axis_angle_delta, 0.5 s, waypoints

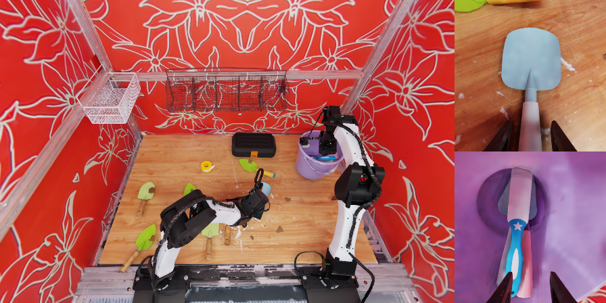R 485 -390 171, 26 -22 -94, 93 -20 30, 41. L 290 -68 22, 58 -36 -73, -46 -88 7, 42. Camera -129 63 894, 64 0 -77, -1 -100 0

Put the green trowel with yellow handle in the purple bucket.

right position: -1.8 8.6 6.1; rotation: 0.90 -0.38 -0.22 20.3; gripper: 4.2
left position: 2.3 2.6 5.0; rotation: -0.02 -0.44 0.90 4.1; gripper: 4.2
